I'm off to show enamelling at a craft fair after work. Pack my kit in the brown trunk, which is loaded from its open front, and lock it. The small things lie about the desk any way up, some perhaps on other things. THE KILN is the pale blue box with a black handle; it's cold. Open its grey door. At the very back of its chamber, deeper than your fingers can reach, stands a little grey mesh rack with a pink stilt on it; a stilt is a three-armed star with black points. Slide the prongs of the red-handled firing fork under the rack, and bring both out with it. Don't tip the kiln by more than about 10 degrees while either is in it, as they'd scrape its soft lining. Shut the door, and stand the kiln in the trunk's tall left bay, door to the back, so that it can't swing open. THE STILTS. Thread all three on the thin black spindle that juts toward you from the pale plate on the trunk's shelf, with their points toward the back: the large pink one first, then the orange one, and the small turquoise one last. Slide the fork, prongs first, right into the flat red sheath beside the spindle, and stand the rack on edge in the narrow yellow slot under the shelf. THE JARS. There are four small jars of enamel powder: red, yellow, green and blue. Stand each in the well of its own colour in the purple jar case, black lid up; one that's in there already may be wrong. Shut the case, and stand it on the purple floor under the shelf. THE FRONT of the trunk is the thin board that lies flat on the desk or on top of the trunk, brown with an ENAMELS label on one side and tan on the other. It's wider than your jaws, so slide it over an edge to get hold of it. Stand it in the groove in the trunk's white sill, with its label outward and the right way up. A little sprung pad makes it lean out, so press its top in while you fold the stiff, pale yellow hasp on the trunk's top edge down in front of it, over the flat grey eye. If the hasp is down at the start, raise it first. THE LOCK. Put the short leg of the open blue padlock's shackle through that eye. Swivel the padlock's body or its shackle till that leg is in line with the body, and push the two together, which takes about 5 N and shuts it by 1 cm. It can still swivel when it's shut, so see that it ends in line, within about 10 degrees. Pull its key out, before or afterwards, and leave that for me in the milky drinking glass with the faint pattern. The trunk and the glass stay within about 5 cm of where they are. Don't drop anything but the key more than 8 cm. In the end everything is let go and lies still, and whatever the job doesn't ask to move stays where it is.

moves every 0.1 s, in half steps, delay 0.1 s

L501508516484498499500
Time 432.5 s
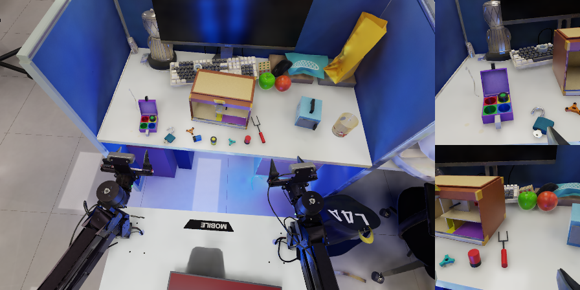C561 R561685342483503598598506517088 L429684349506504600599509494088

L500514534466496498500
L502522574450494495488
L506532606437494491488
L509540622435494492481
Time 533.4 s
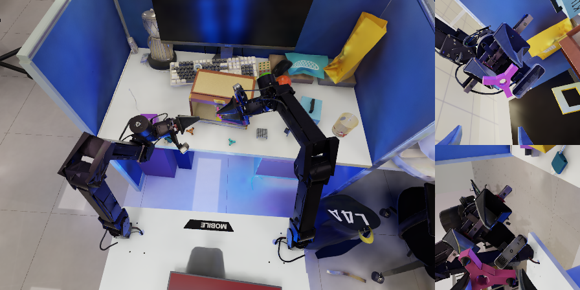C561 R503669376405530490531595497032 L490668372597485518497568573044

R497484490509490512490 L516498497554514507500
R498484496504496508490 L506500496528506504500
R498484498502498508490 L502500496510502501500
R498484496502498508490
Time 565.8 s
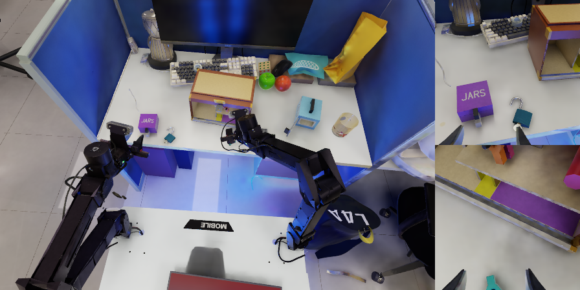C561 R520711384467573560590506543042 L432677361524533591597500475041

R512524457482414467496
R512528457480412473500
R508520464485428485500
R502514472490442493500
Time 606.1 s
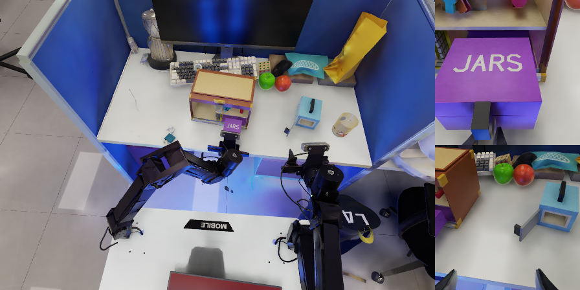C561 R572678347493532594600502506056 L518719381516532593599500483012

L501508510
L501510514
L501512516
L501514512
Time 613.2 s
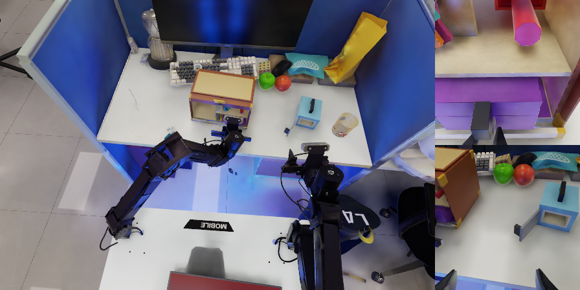C561 R572678347493532594600502506056 L521720400516535593599501483012

L503498514
L503498514498502500490
L503498516
L503496514
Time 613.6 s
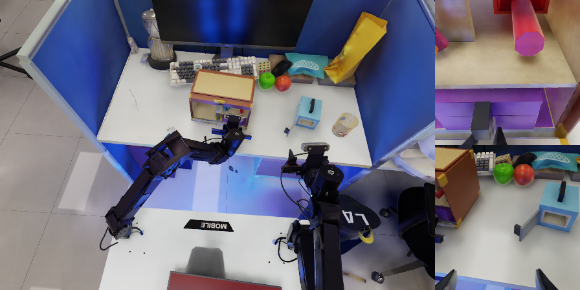C561 R572678347493532594600502506056 L522719402516535592598500483012

L503498514
L505500514
L503502514
L503502514
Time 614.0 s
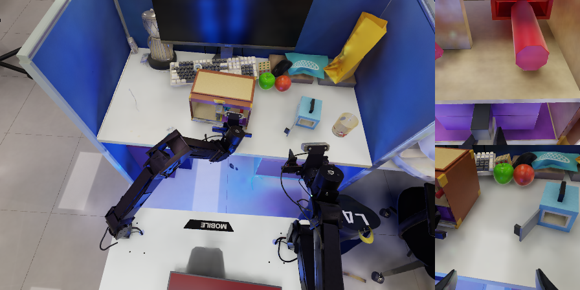C561 R572678347493532594600502506056 L522720405516536592598500482012

L503502514
L502500508500500500514
L502500504498500500511
L500500502498500500508
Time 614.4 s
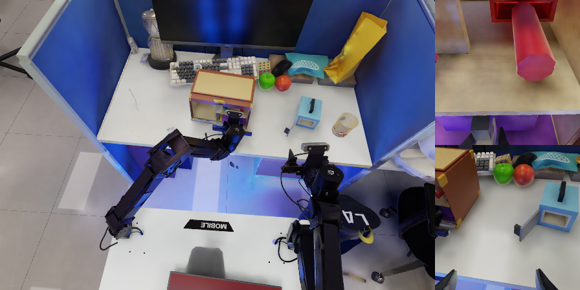C561 R572678347493532594600502506056 L523719406516535592598500483022

L498506500
L498506500
L498506500
L498506500
L498504500
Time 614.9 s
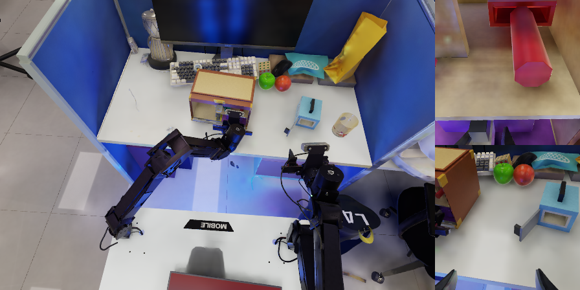C561 R572678347493532594600502506056 L523720406516536592598501483022

L500504498
hold
hold
L500500502504500500500
L500500506510500497500
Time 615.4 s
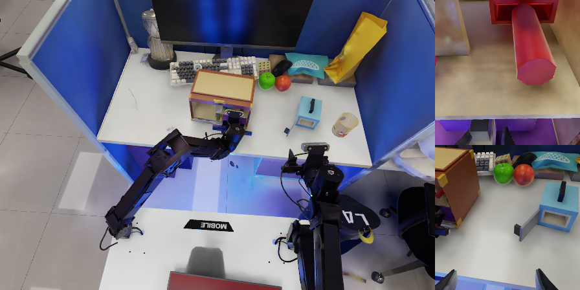C561 R572678347493532594600502506056 L523720406516536592598500483022

L501498512516500495500
L499496516520500495500
L499494512516500495500
L497494512514498497500
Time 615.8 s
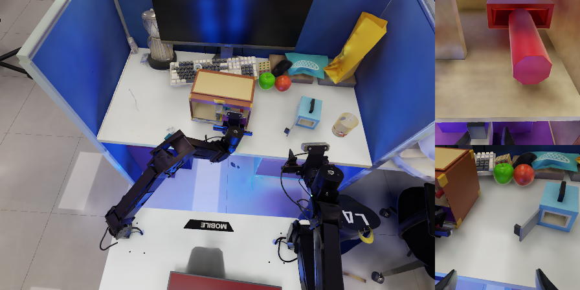C561 R572678347493532594600502506056 L524720408518526595598498482022

L497494510512498497500
L496496508508498500500
L496496506
L496496504
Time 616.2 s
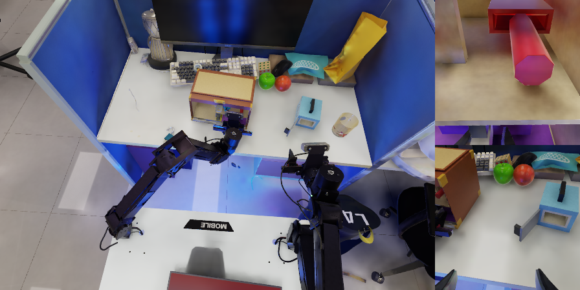C561 R572678347493532594600502506056 L524720409518522596598498482022

L496496504
L494496504
L496496504
L496498504
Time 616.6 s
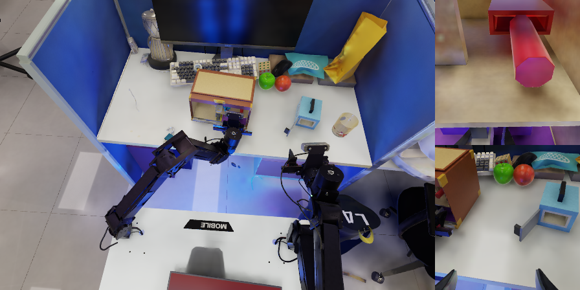C561 R572678347493532594600502506056 L523720409518522596598499482022

hold
hold
hold
R507496514489508511500 L495496480
R513492525479516523500 L490492462
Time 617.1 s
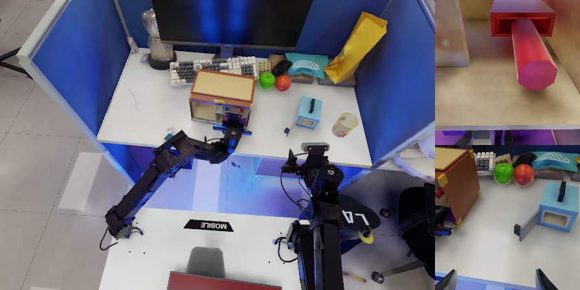C561 R573677348494534594600504506056 L522720409517522596599499483022

R523494547464534536490 L485478437
R527498561452548545490 L482466419500504496500
R530512574450560545484 L444452427498504496500
R528522579450564541488 L409444441496506496500
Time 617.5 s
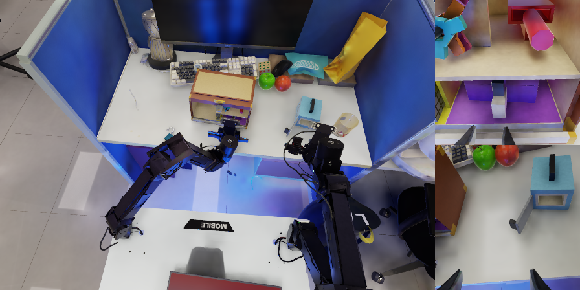C561 R577675361505558581594525476043 L515716395517524596598501482022

R525540583452570533483 L389438452498506496500
R521550587453574525488 L391442452498506496500
R513576587457580510481 L397446448496508498500
R507590586460582500486 L397446446496508500500
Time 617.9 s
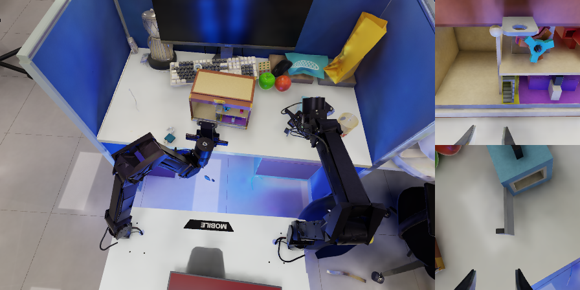C561 R580684382524581553568524431020 L491704387518525595598499482022

R498606574467580486479 L397450446494510502500
R496610564475576475485 L395458446494510502500
R496590538485558475500 L395460446492510502500
R501564516491542476500 L395462446492510504500
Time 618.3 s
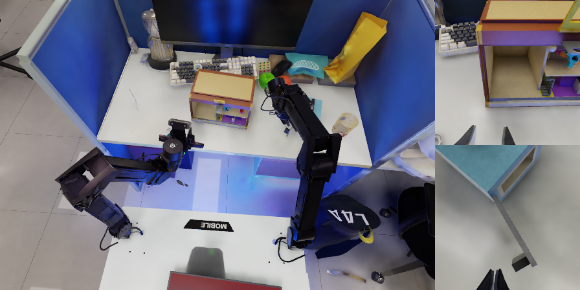C561 R576707397549585521534504406000 L468692377520526595598498480022

R508520502497522482500 L395464444490510507500
R512500491497510488500 L395470442488510507500
R511490489498504494500 L397472442488512507500
R510490491498502494500 L399476439486512507500
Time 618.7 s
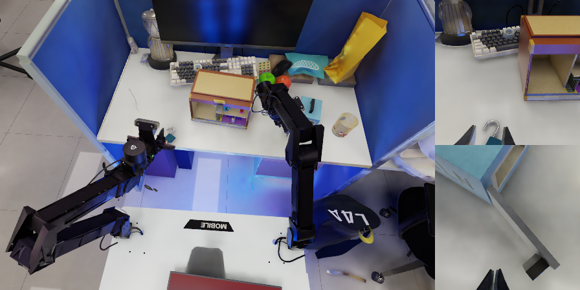C561 R576710399555582516525502403000 L444680368520526595598498480022

R510494491 L427488450486514505500
R510494491 L456492462486516503500
R508494494 L489504477490514503500
R504496496 L507506488494510500500
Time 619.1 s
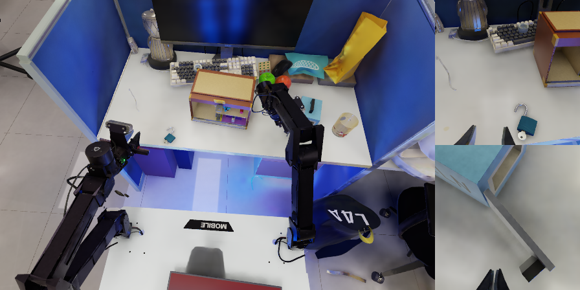C561 R577710398557581515525500403000 L431676362522531593597500477022

R502496498 L512508493496508498500
L512506495496506498500
L512506495498506498500
L510504497
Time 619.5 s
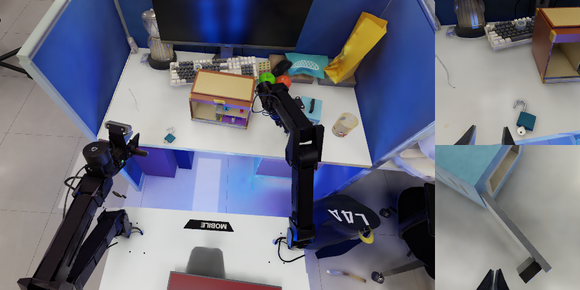C561 R577710398557581514525500403000 L431677361523532592597500476022

L508502498
L506502498
L504502498
L502502500
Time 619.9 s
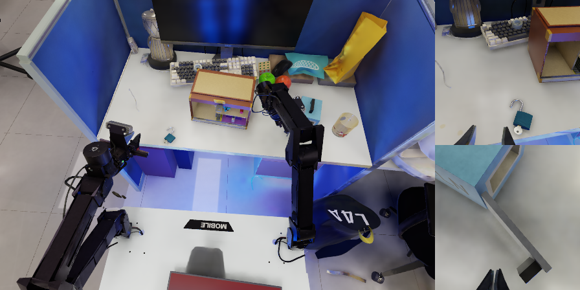C561 R577709398557581515525500403000 L432677361525532591597499474022

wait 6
R508512502
R514522503
R528530496502494500500
R534532490502488500500
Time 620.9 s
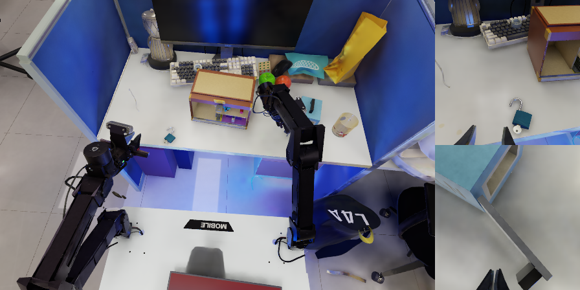C561 R580713397557581515525500403000 L432677361525533591597499474022

R533518486502474500500
R529506484502464500500
R529504484500458502500
R533504488500458502500
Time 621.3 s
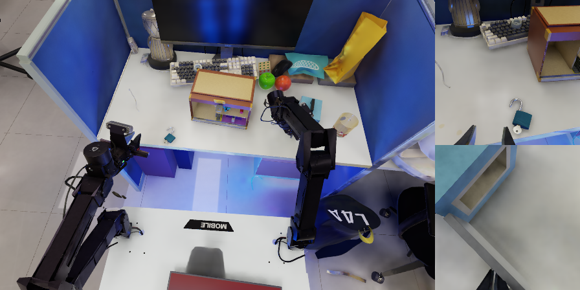C561 R587714392554580525541501409000 L432677361525532591597499474022

R538506494500458500500
R540506498500456500500
R540504506500456500500
R539502514500456500500
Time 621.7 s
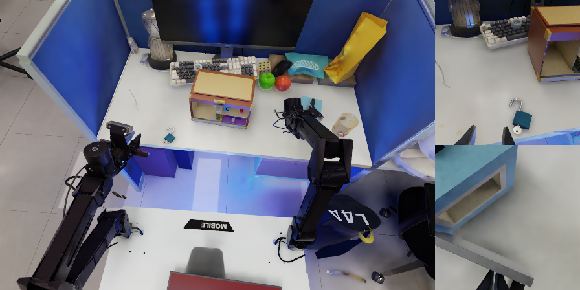C561 R596714389546581537562501422000 L432677361525532591597499474022

R535504522500456500500
R530502528502458500500
R517502523502468500500
R509502526502474500500
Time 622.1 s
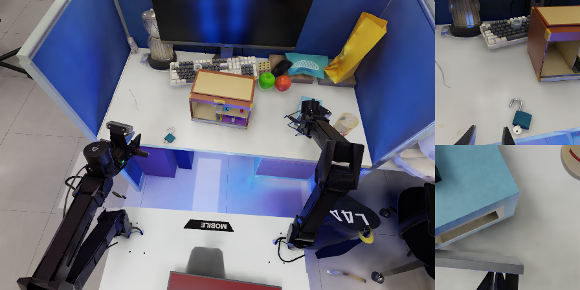C561 R603714392537581546578500437000 L432677361525532591597499474022

R505502526502476502500
R508502528502476502500
R505502526504478502500
R503504522504482502500
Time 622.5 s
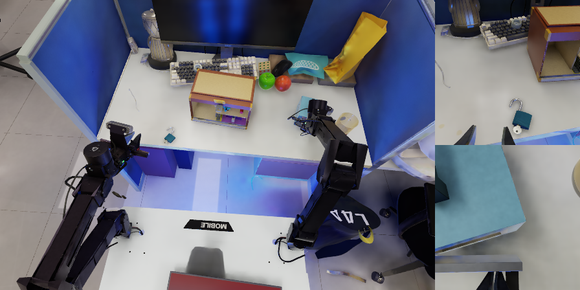C561 R605714394531581550585500447000 L432677361525532591597499474022

R501504522504484502500
R501502524502484502500
R501502526502484502500
R499504518502488502500
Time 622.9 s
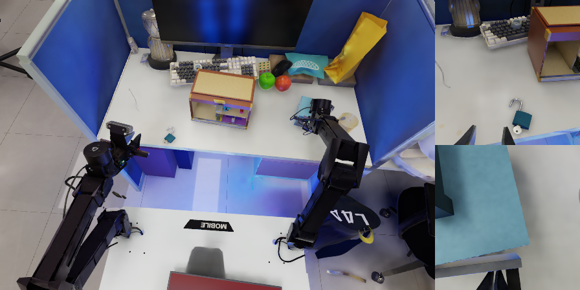C561 R606714397528581552588500453000 L432677361525532591597499474022

R495506510502492502500
R492506508502494502500
R492506508
R492506508
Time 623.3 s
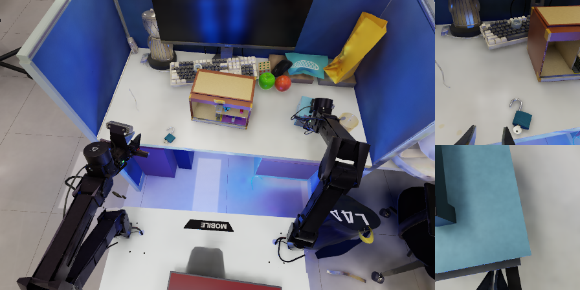C561 R607714397527581552589500454000 L432677361525532591597499474022

R492506508
R494504508
R496502508
R498498506
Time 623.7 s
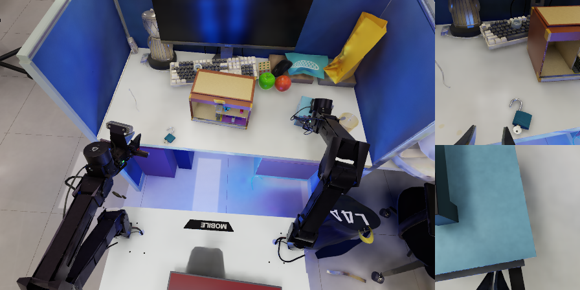C561 R606715397526581553590500456000 L432677361525532591597499474022

R498496506
R498496506
R498496506
R498496506
R498496506
R500498506
R496480494
R491464482
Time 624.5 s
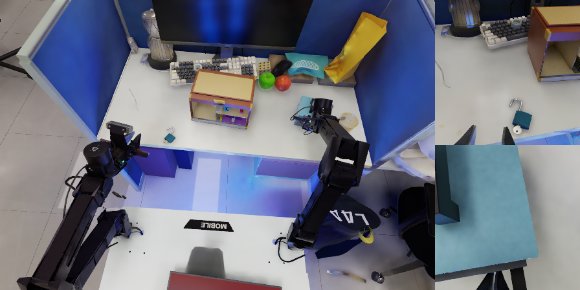C561 R606715398525581554590501456000 L432677361525532591597499474022

R494430498496496500514
R497416512488492501510
R499428526482488503521
R502456530474488503515
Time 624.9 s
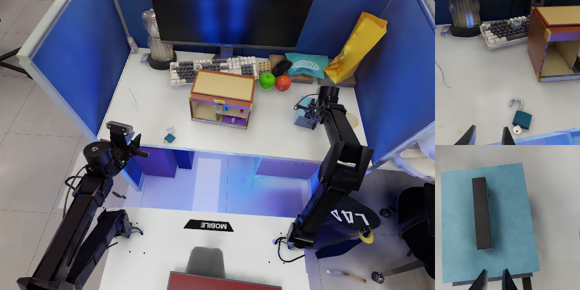C561 R605695406521578559593504462016 L432677361525532591597499474022

R503494520472488504515
R505514510476490503509
R504522492480494501505
R503518478484500501500
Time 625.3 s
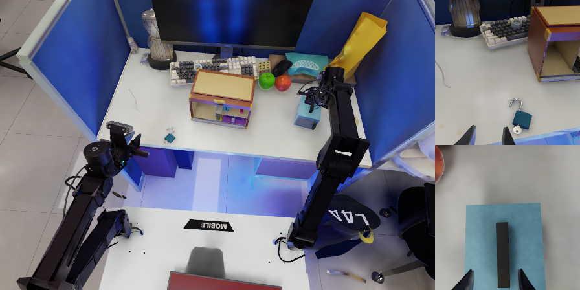C561 R605693414515583554595503469031 L432677361525532591597499474022

R503512476488502501500
R503512478490502501500
R505512478488502499500
R505510478490504499500
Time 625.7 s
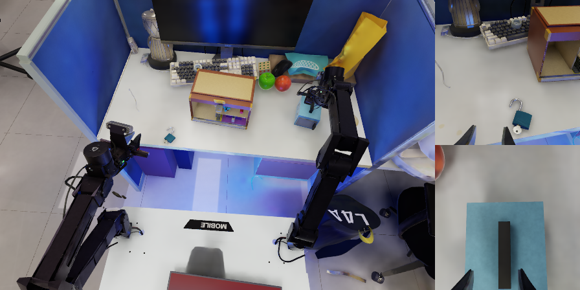C561 R604694413514584553595503470031 L432677361525532591597499474022

R505508482492504498500
R503504490
R502502494
hold
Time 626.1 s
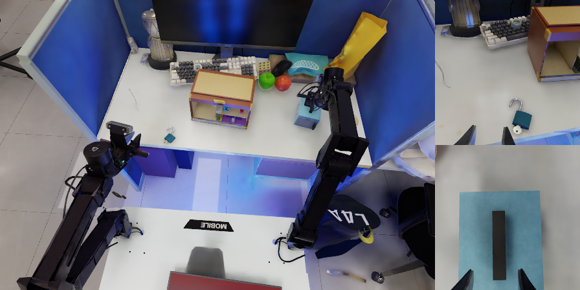C561 R605695411515585550595501469031 L432677361525532591597499474022

hold
hold
R505518510
R509536522
R512548529
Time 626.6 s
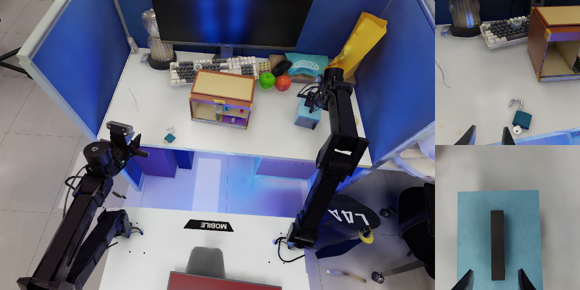C561 R606698412516585550595501469031 L432677361525532591597499474022

R512548531500498500500
R507528526
R505514516
R501504510
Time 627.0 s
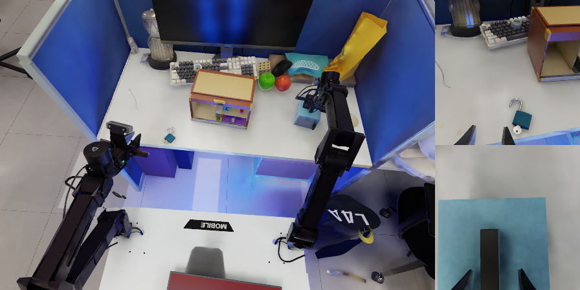C561 R607704415516586549595501468031 L432677361525532591597499474022

R500502508
R500502506502498500488
R500502506502498500487
R500504506502500500492
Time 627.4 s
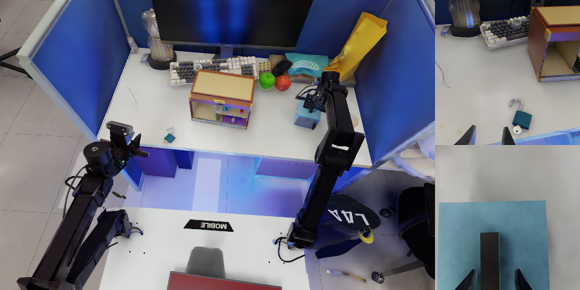C561 R607704416516585549595500469020 L432677361525532591597499474022

R498504504
hold
hold
hold
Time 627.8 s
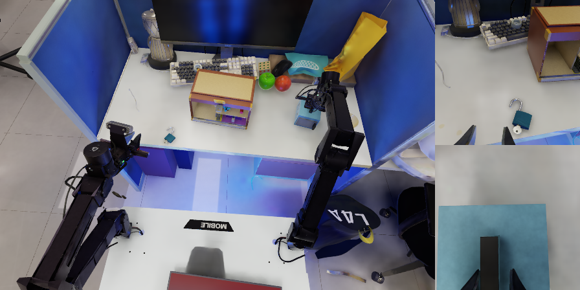C561 R607704416516585550595501469019 L432677361525532591597499474022

R498502500500500500486
R498502500498498500486
R500502500498500500494
R500502498500500500494
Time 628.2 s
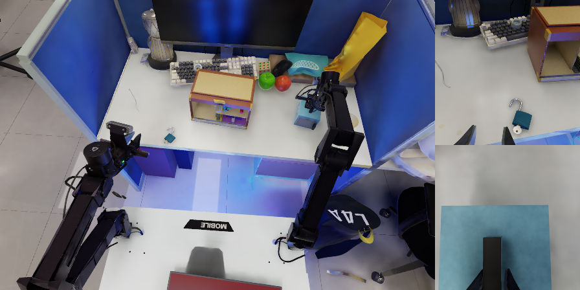C561 R607704416515585550595500470012 L432677361525532591597499474022

R502502498500502500494
hold
hold
hold
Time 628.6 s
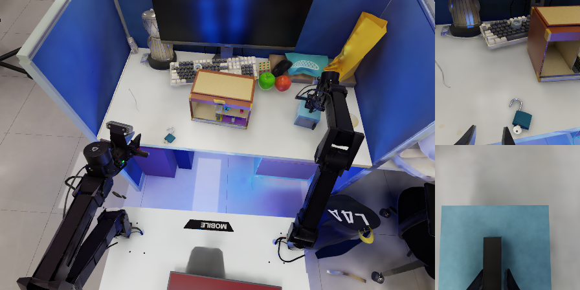C561 R607704416515585550595500470012 L432677361525532591597499474022

hold
R500480498
R500460498
R475458483500466500490
R453460479504434498490
R420460468508412500490
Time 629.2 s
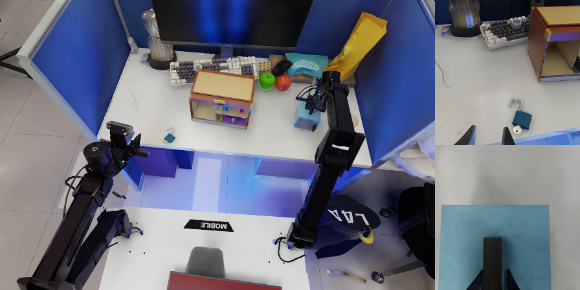C561 R604704412507588547599501483012 L432677361525532591597499474022

R398462464510404499490
R384462458512402499490
R379464455514402501490
R379464447514402501490
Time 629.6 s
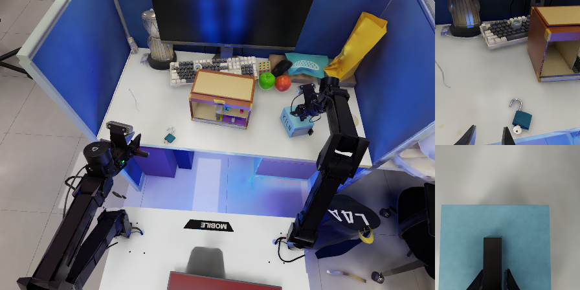C561 R585703401479588542592503538012 L432677361525532591597499474022

R379464445514404503490
R377468443512404503490
R375468441510402505490
R378470439508402508490
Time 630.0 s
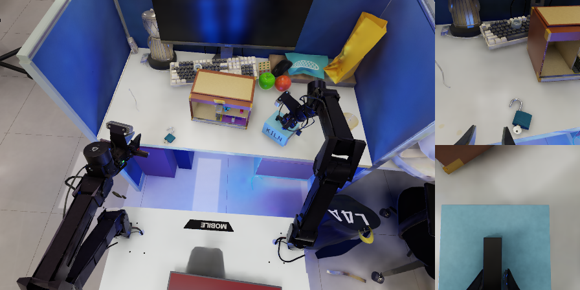C561 R565701389460588524557503582012 L432677361525532591597499474022

R382468438509404510490
R397474446507406512490
R409478449505406512490
R440488465505434512490
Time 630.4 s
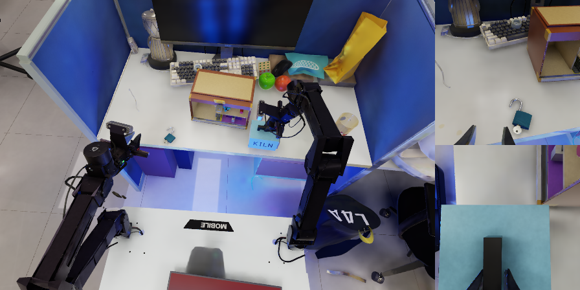C561 R548700379452588499502503600012 L432677361525532591597499474022

R467498478505462512490
R483494491503484510490
R486488497503492510490
R488484497503494510490
